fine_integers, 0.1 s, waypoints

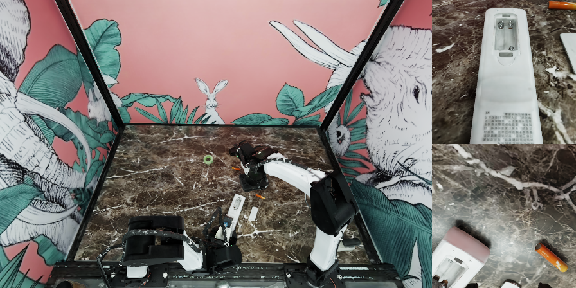R 310 -103 77, 10 2 -99, 25 -97 1, 38. L 161 -8 15, 80 -34 -50, -38 -92 2, 48. Camera -128 47 889, 64 0 -77, 1 -100 1
30983,-10266,7743,-31053,-4023,-1654,3799,16114,-755,1490,25036,-4820,14439,4846

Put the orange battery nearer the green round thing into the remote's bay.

33976,-9245,7743,-29733,-8186,-1439,3514,16093,-770,1498,25035,-4899,14439,3360
